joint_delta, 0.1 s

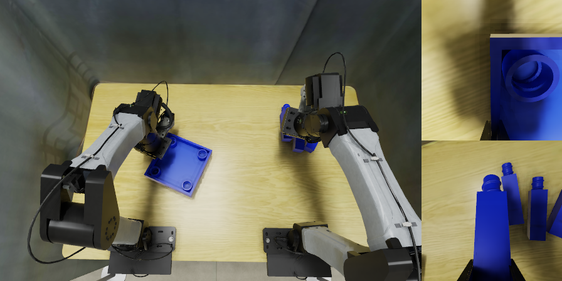R joints 5 79 65 -55 -2 18, 309 -197 158, 37 6 -93, -20 -97 -14, 29. L joints -6 94 57 -55 1 17, 258 199 44, -5 0 -100, -39 -92 2, 6. Camera 39 25 781, 33 1 -94, 1 -100 0

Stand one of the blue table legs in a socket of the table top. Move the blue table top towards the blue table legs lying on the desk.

R500500500500500500471 L416503544476498276494
